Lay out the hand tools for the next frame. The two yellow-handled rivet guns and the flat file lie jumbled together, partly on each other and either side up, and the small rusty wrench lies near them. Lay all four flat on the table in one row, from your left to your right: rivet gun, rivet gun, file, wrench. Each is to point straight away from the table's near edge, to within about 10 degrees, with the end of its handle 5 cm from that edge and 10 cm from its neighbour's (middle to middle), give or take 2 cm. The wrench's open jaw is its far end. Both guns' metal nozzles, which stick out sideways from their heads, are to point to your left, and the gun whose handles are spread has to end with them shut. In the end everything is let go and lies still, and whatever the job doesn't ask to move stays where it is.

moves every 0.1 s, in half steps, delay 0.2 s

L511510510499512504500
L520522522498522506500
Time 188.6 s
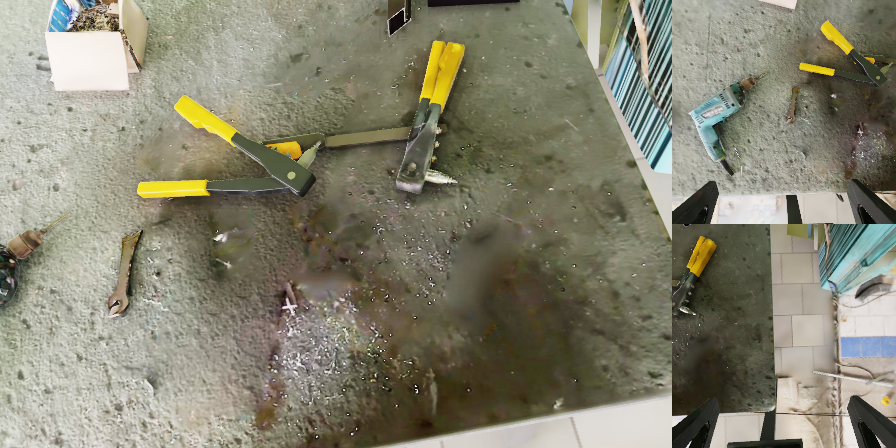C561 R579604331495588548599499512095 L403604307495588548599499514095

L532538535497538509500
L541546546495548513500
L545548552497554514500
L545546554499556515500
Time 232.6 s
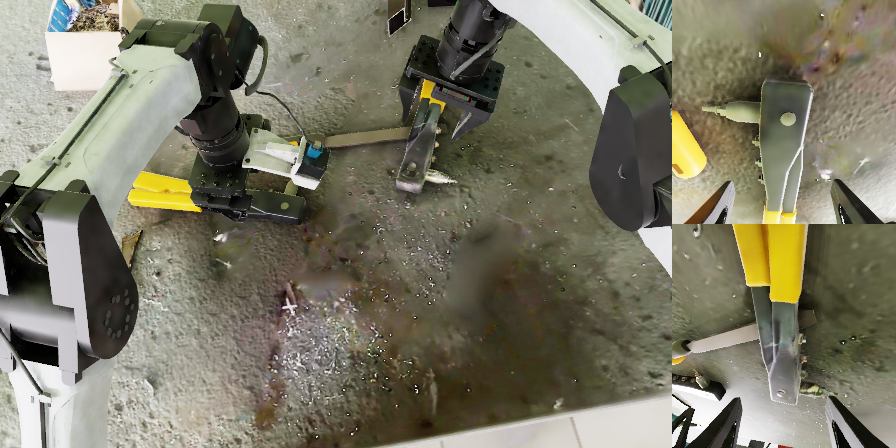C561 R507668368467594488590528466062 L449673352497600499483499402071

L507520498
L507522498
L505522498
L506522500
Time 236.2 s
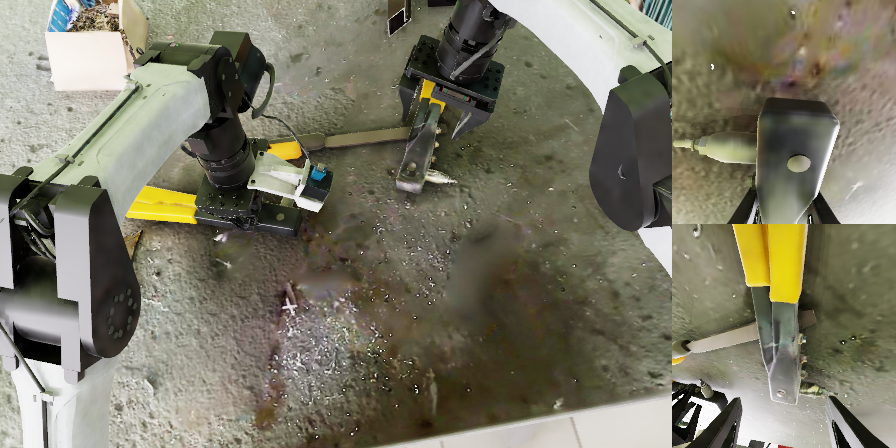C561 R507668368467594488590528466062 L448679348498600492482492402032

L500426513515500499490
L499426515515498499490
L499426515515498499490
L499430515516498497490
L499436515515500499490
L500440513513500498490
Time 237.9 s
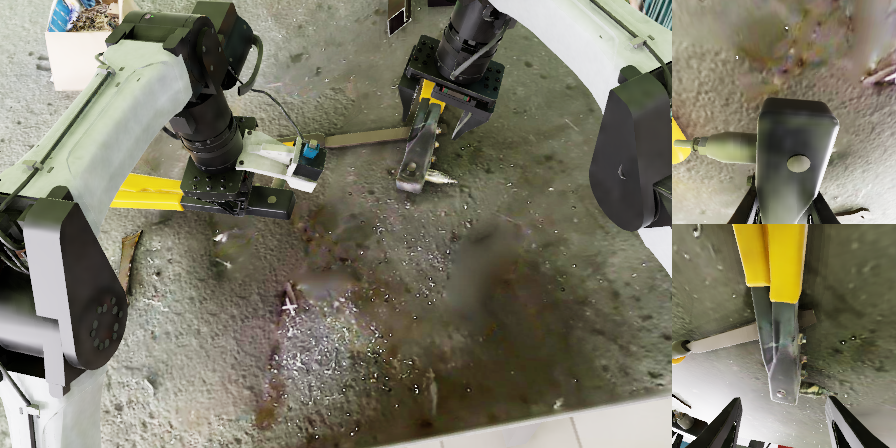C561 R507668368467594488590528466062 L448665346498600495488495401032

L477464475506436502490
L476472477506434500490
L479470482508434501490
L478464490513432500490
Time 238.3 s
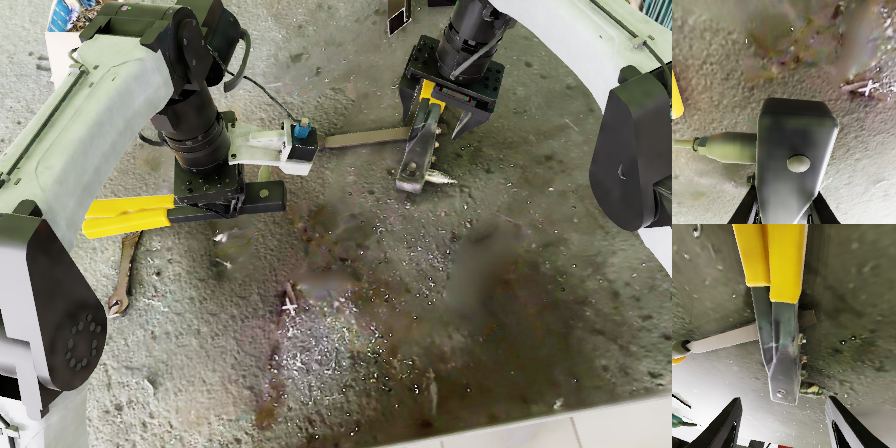C561 R507668368467594488590528466062 L447661341498600494514494401032

L479460495515432499490
L477464492515432499490
L476466489513432500490
L478468490513432500490
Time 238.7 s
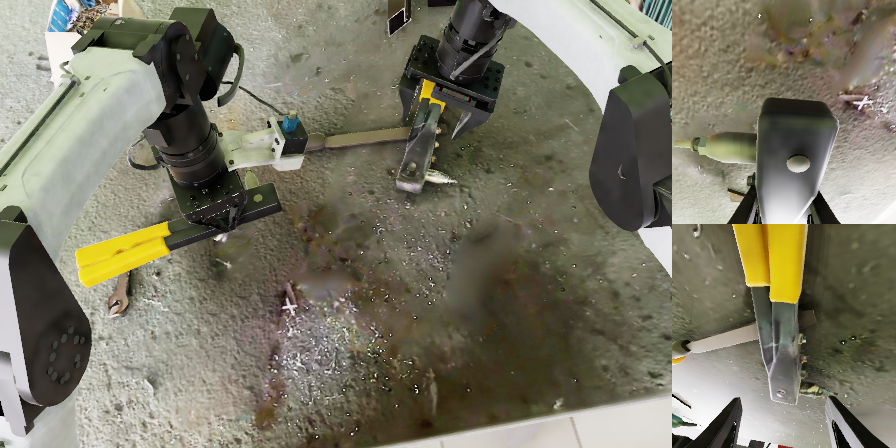C561 R507668368467594488590528466062 L446661338498600493541495409032

L478470490513432500490
L479470488513432500490
L477470488511432500490
L477470488511432500490
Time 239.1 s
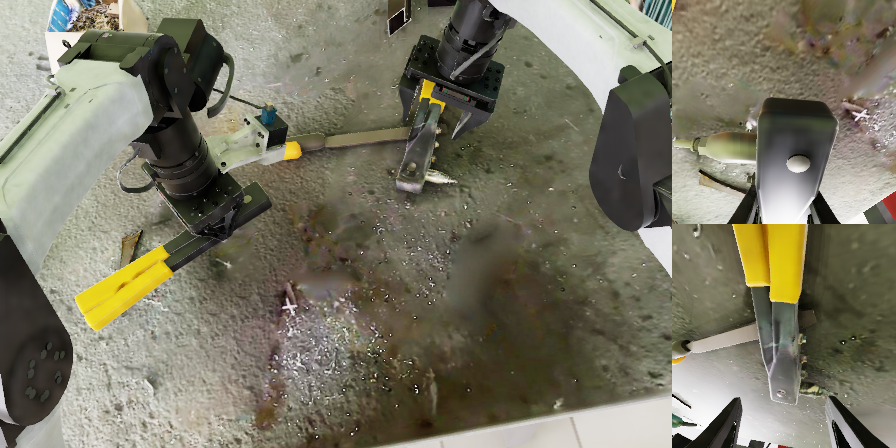C561 R507668368467594488590528466062 L444661335498600494566497425032

L479472488511432500490
L479474486511434500490
L480474484511434500490
L480474484511432500490
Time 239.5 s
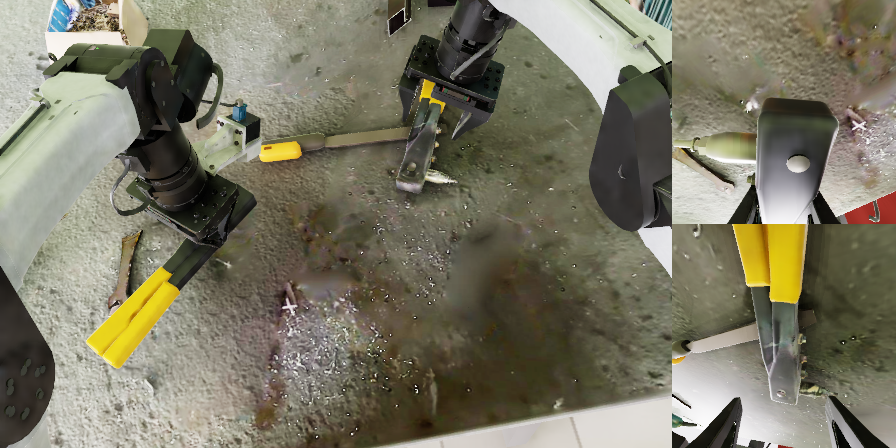C561 R507668368467594488590528466062 L442661332499600494585498447032

L478474486511432500490
L479478486511432500490
L479482486509432499490
L480500484509432499490
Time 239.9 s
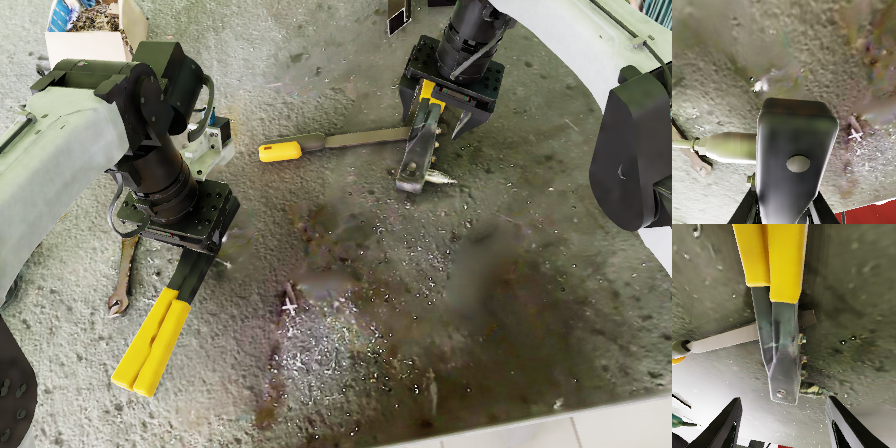C561 R507668368467594488590528466062 L440661329499600495596500473032

L480518484509432499490
L482540490509446499490
L487546500509458499490
L490542509513470498490
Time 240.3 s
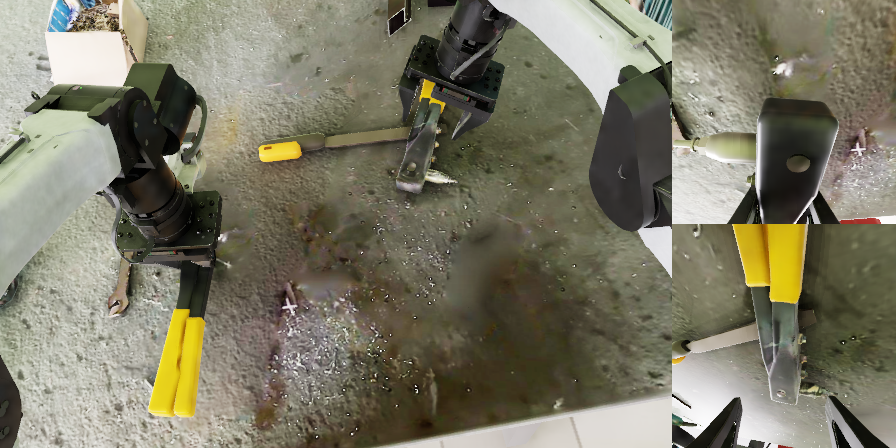C561 R507668368467594488590528466062 L438665325499600494600501502032

L493536514513476498490
L491532514511482498490
L492526512507486498490
L492524510504490499490
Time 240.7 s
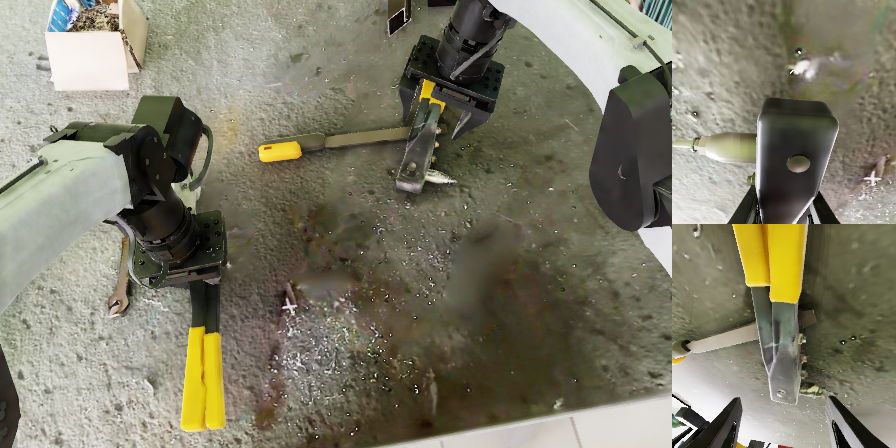C561 R507668368467594488590528466062 L438673324499600496599501514032

L492524506503492499490
L491528501500492500490
L492526497500492500490
L492526499500492500490
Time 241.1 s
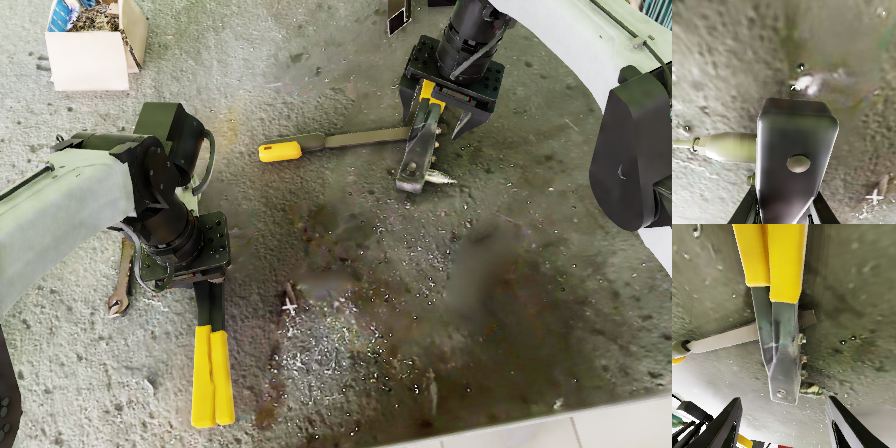C561 R507668368467594488590528466062 L438676325499600499599501516032

L492524499500494500490
L492518499500494500490
L492512499500494500490
L492508497500494500490
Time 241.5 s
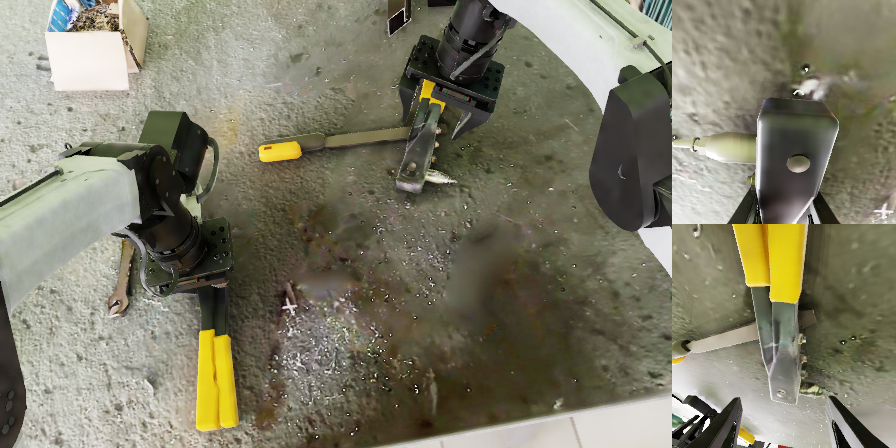C561 R507668368467594488590528466062 L438680325499600499599501517032

L492508497500494500490
L492508497500494500490
L492508497501494498490
L492508497501494498490
L494506500501494498490
L494502504
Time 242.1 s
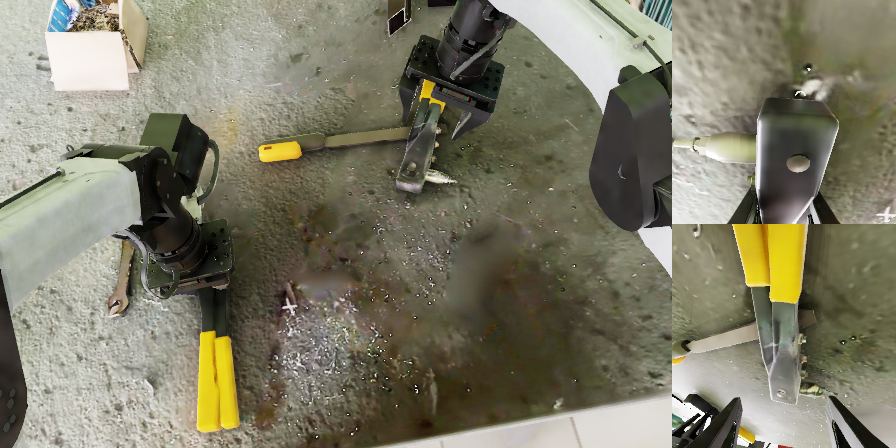C561 R507668368467594488590528466062 L438680324500600499599501517032

L496502505
L496502505
L494502504
L494502504
L494502504
L494502504
L494502504
L496502505
L498500506
L500502506
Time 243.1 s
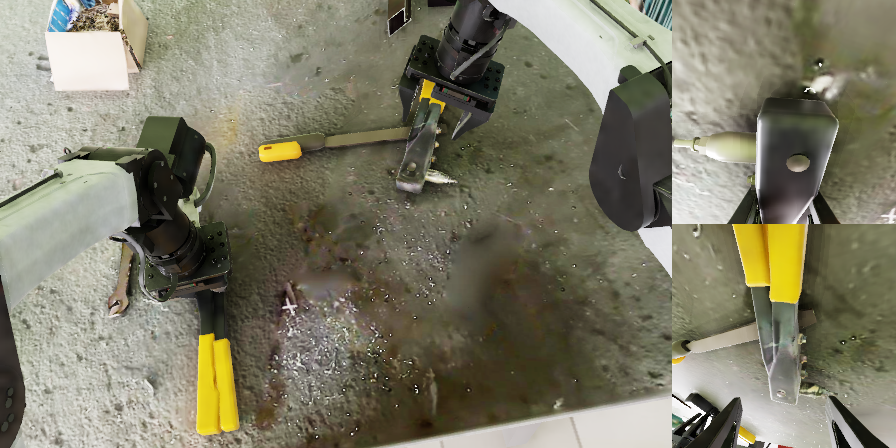C561 R507668368467594488590528466062 L437681324500600498598500519032

L500500506
L500502506
L500502506
L500502506
L500500506
L500502506
L498500506
R500502500507502492500 L499500504
R498504499514504484500 L499500504
R496502499523506476500 L499502504
R489478507535506474500 L499500504
R483460517545508474500 L499502504
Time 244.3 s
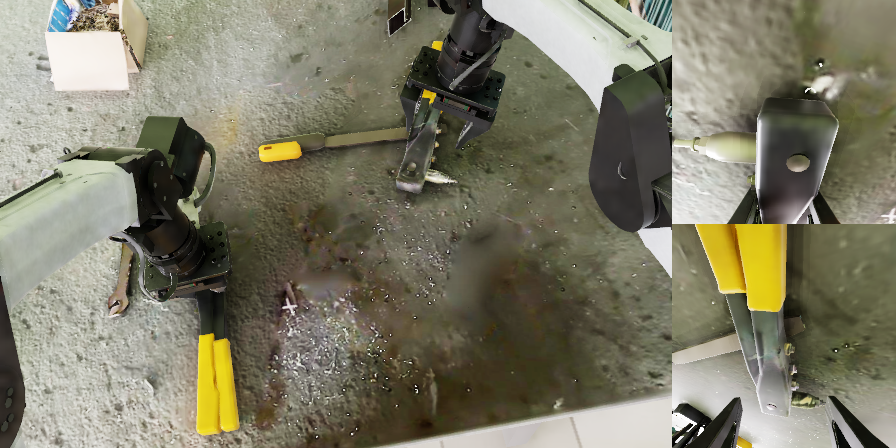C561 R508673367473595487591522465062 L437681324500600498598500519032

R486456527550510473500 L499500504
R495464526545512476500 L499502504
R499472527540512478500 L499502504
R504472525531510485500 L499500504
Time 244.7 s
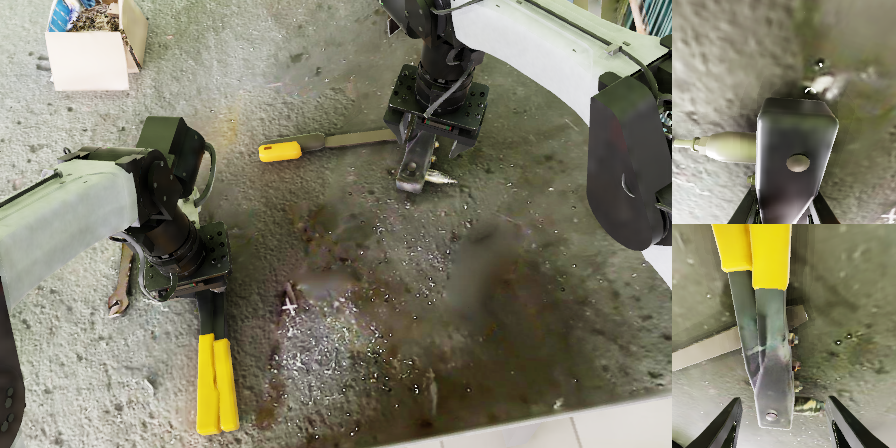C561 R506673365486599501593513467062 L437681324500600498598500519032

R503468522522508491500 L499500504
R502464520518506498500 L499500504
R499462515515504499500 L499500504
R498462512513502500500 L499502504
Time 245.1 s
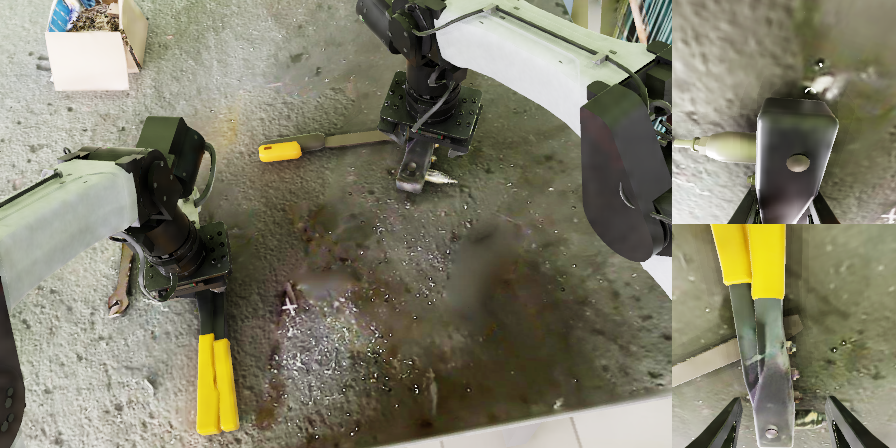C561 R506674366495599510593508465062 L437681324500600498598500519032

R499462510513502500500 L499502504
R497462509512500502500
R497462509510500501500
R495462507510500501500
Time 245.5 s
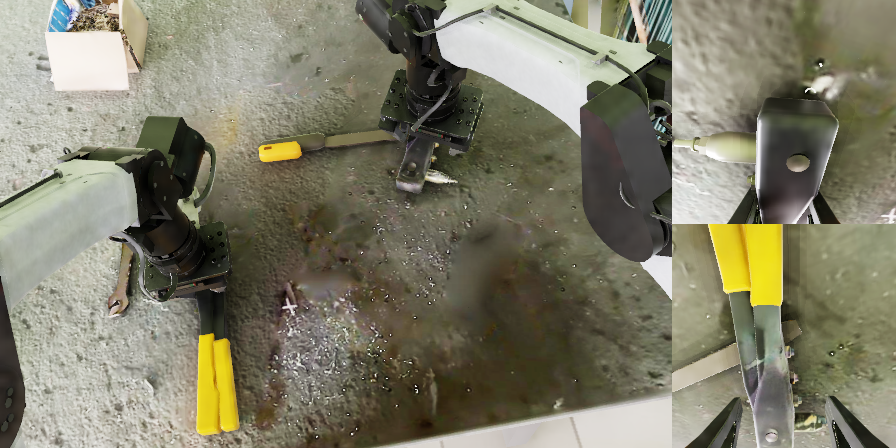C561 R506674367496599511593508464062 L437681324500600498598500519032

R497462508510500501500
R495462509512500502500
R495462509512500502500
R497462509510500501500
R497462508510500501500
R497462508510500501500
R495462509512500502500
R495462509512500502500
R497462508510500501500
R497462508510500501500
R497462508510500501500
R495462507510500501500
R497462508510500501500
R495462509512500502500
R495462509512500502500
R497462508510500501500
R497462508510500501500
R497462508510500501500
R497462508510500501500
R495462507510500501500
R495462509510500501500
R495462509512500502500
R495462509512500502500
R495462509510500501500
R497462508510500501500
R497462508510500501500
R495462509512500502500
R495462509512500502500
R497462508510500501500
R498462506510500501500
R498462506510500501500
R497462508510500501500
R497462508510500501500
R497462508510500501500
R497462508510500501500
R495462507510500501500
R495462507510500501500
R495462509510500501500
R497462509510500501500
R497462509510500501500
R495462509510500501500
R495462509510500501500
R497462509512500502500
R497462509510500501500
R497462508510500501500
R497462508510500501500
R495462507510500501500
R495462509510500501500
R497462509510500501500
R495462509510500501500
R495462509510500501500
R495462509510500501500
R495462509510500501500
R495462509510500501500
R495464507510500501500
R496470505508500503500
R499480504
R501494503
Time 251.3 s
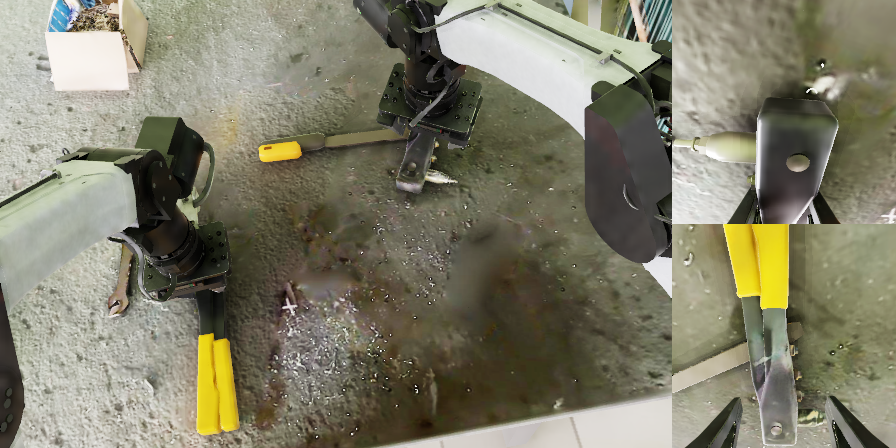C561 R506671368495599514593509464062 L437681324501600498598500519032

R499506502503500499500
R499512504
R499514504504500499500
R499520502
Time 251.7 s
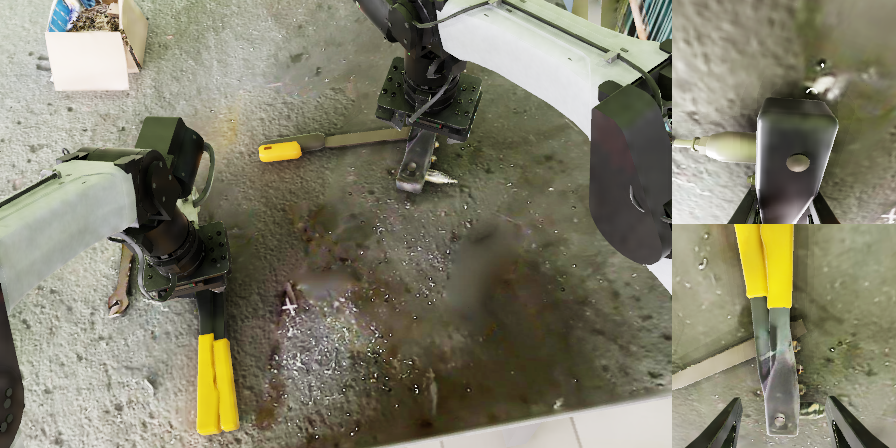C561 R506670368495599516593510465062 L437681324501600498598500519032

R499526502504500499500
R499520504
R496518505506500500500
R495516507506500500500
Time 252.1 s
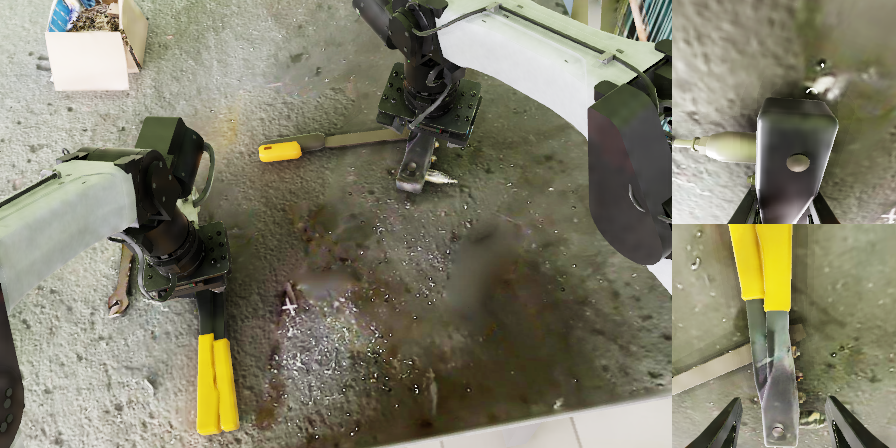C561 R506672368496599517593510465062 L437681324501600498598500519032

R496516505
R497518503
R499522502
R500526500
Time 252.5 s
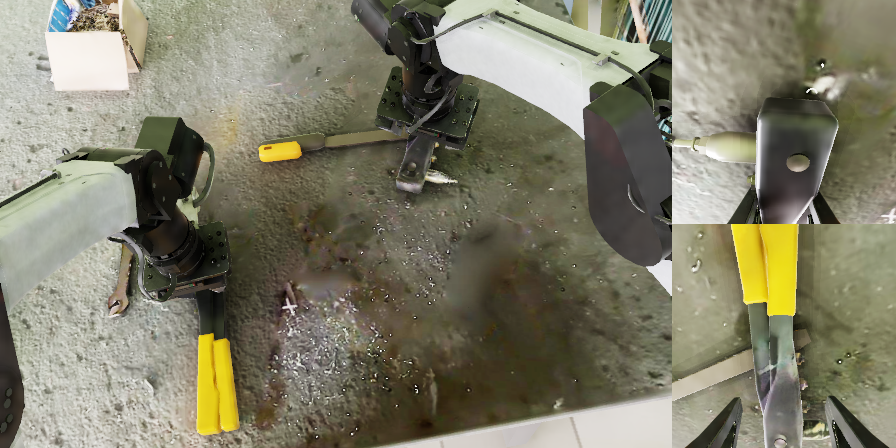C561 R505674369495598519593511465062 L437681324501600498598500519032

R500528500
R500532500
R503534499
R503538497
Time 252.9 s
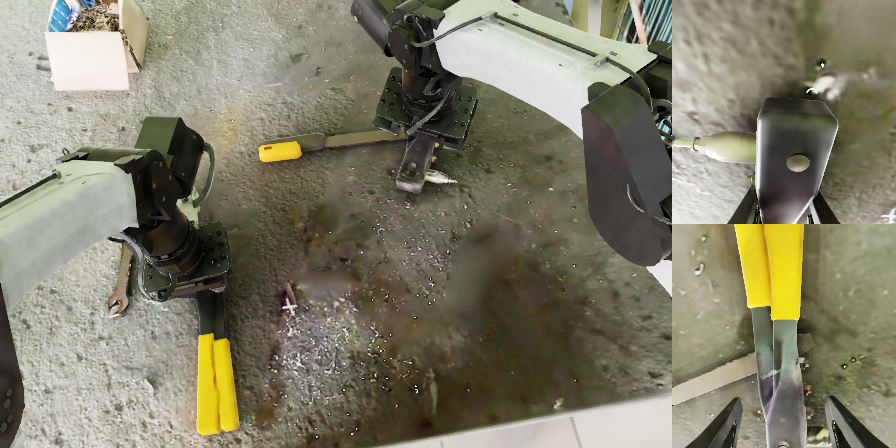C561 R505675370495598520593512465062 L437681324501600498598500519032

R503540497
R504542495
R505546493
R505546493
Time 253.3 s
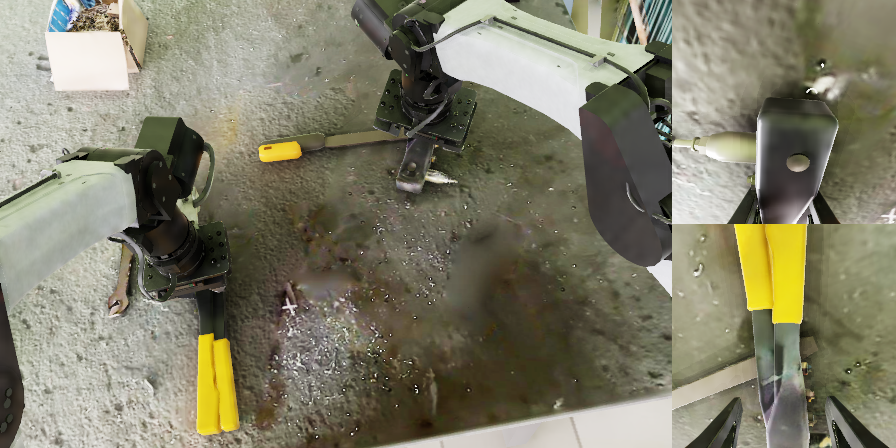C561 R505676370494598521593513465062 L437681324501600498598500519032

R505544493
R505544493
R505544493
R505544493
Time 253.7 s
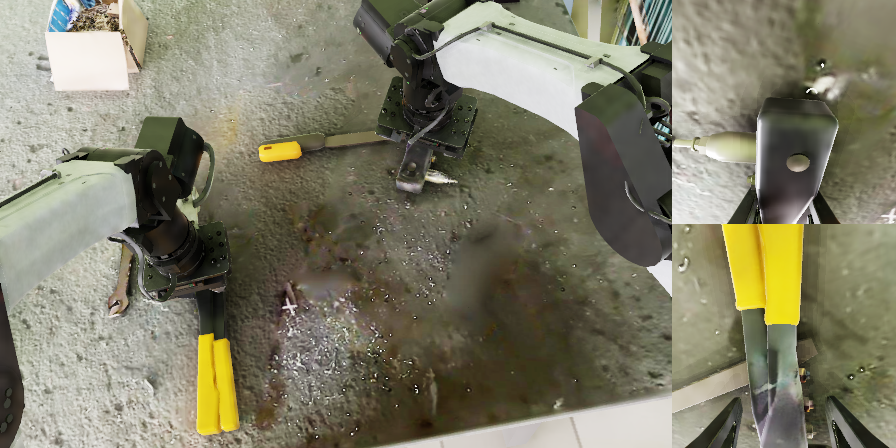C561 R505679370495598521593512465062 L437681324501600498598500519032

R505544493
R505546493
R505546491
R500500500500500500500
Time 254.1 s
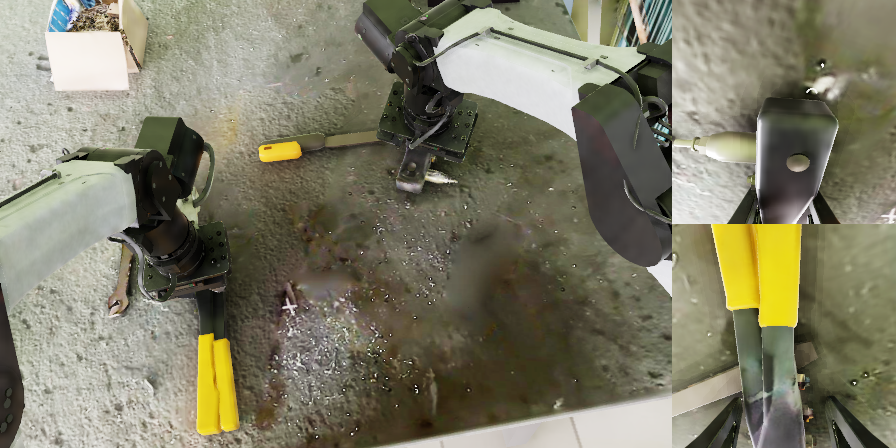C561 R505680369495598521593512465062 L437681324501600498598500519032

hold
hold
R500504500
R501506498
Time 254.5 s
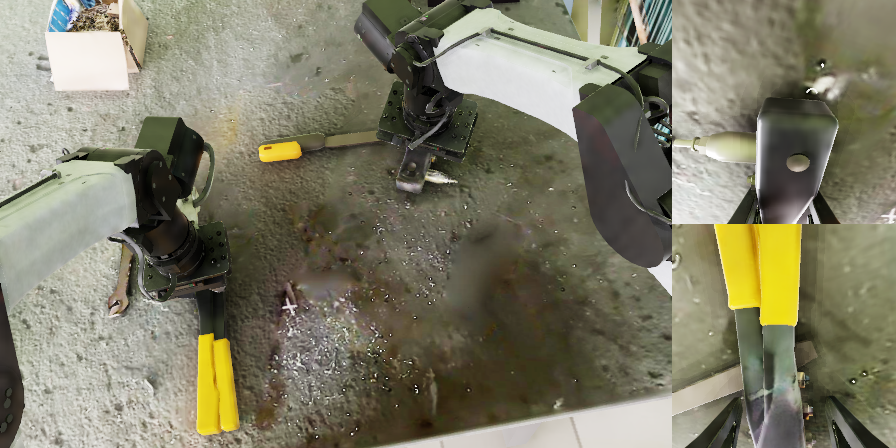C561 R505680369495598521593513466062 L437681324501600498598500519032

R500506500
R500506500
R500506500500500500460
R500506500500500500460
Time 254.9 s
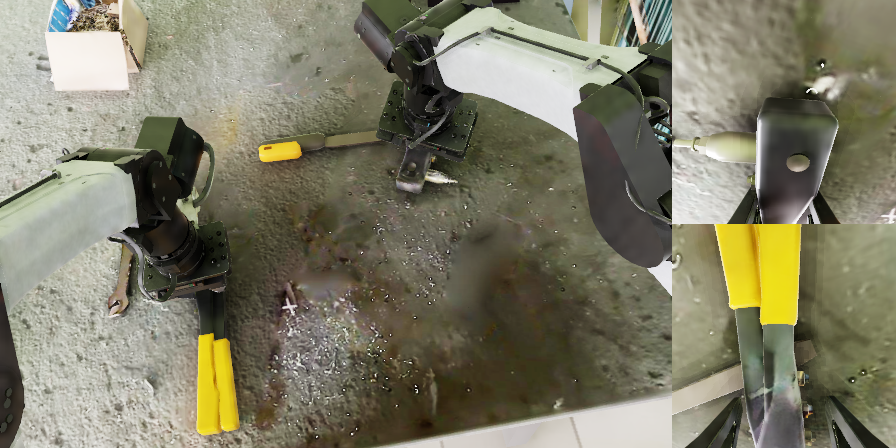C561 R505680369495598521593512466062 L437681324501600498598500519032

R500508500500500500460
R500508500500500500469
R500508500500500500469
R500508500500500500469
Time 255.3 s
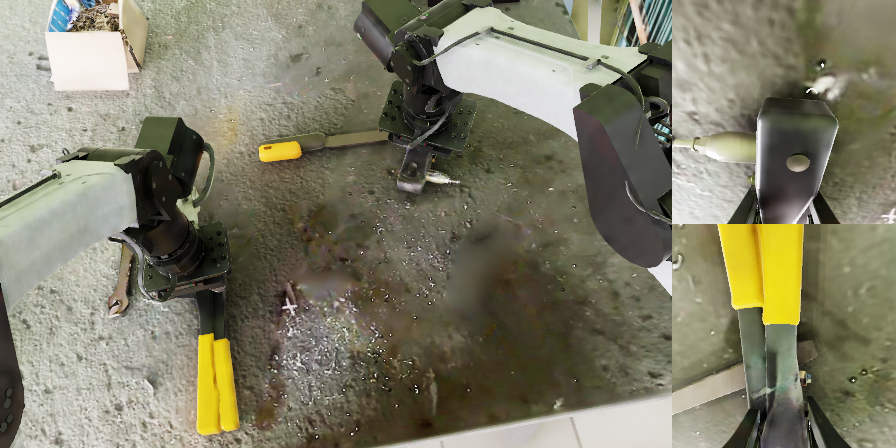C561 R505680369495598521593512466031 L437681324501600498598500519032

R500502500
R501496498
R503476497
R504456495
R504426495
R503398497
R495402507507500505490
R491416514512500508490
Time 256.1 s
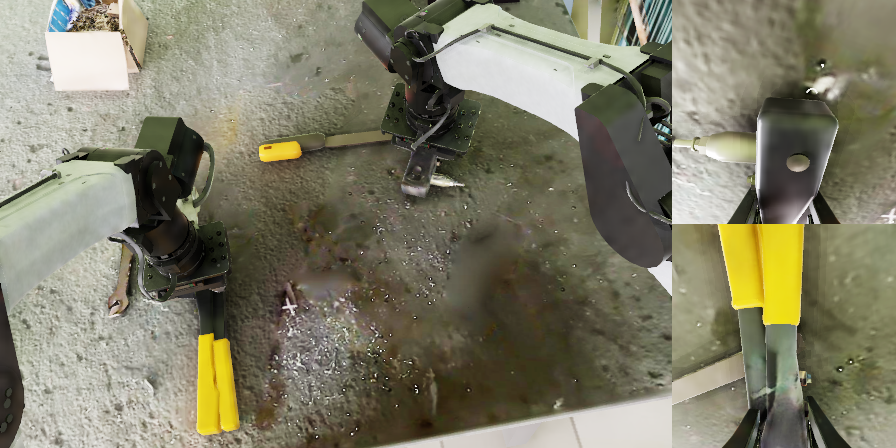C561 R507678367498599517593508465031 L437681324501600498598500519032

R490434516512500508490
R491444514512500508490
R490444518514500509490
R486444521516500510490
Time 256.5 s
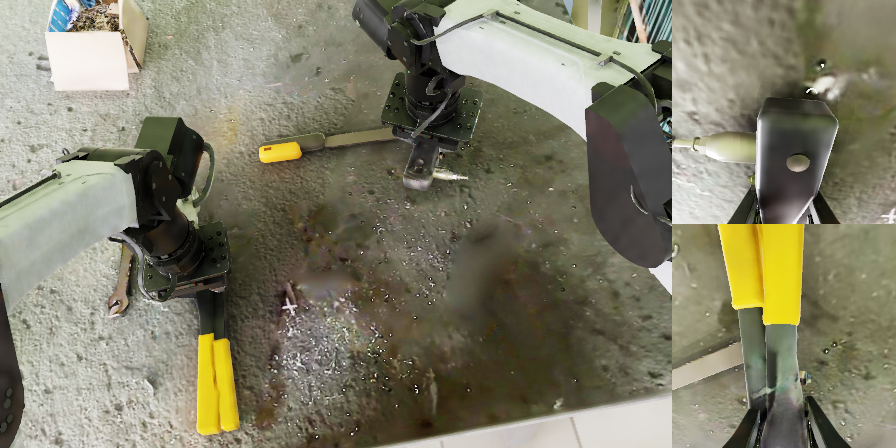C561 R507674366499599515593506465031 L437681324501600498598500519032

R486444521516500510490
R486444522516500510490
R489416519516500510490 L500484500
R490388518516500510490 L500466500
R483372507516486510490 L500468500502500501514
R479370495516472508490 L502468501502502501510
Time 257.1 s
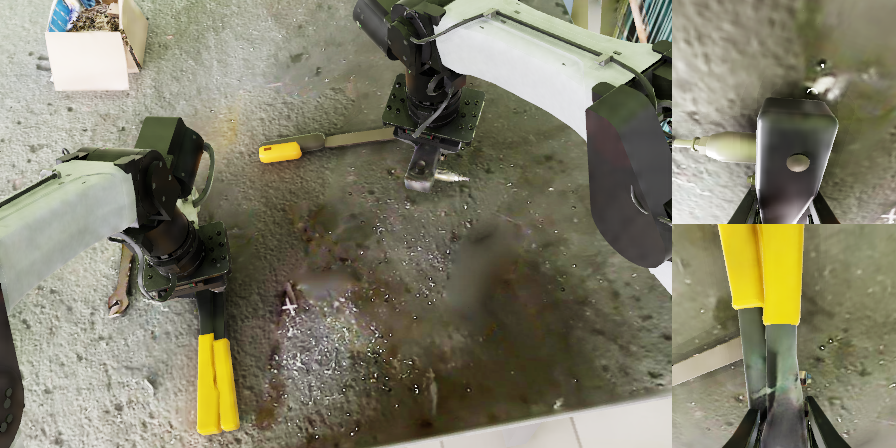C561 R508672365500599514594505465031 L437681324501600498598500520032

R476396479515456505490 L504462501502504501524
R471420468513446505490 L504460499499506502514
R469442468511440504490 L503438497499506502518
R470460470511440504490 L504416495497506501510
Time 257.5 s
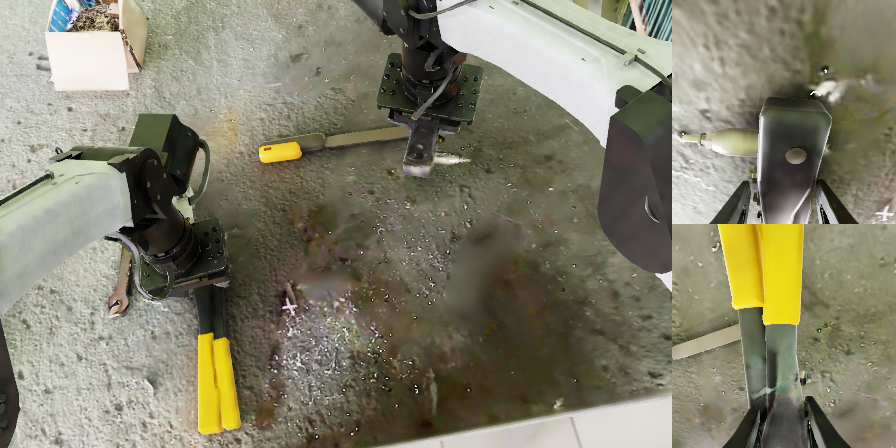C561 R506661363497599516597507476031 L436679325501600500598499522052

R469466479511444504490 L501394490497506501505
R469466485514448507490 L500386487495508502500
R469460493516454510490 L497394478490508503500
R469456493516454510490 L468424478488512504500
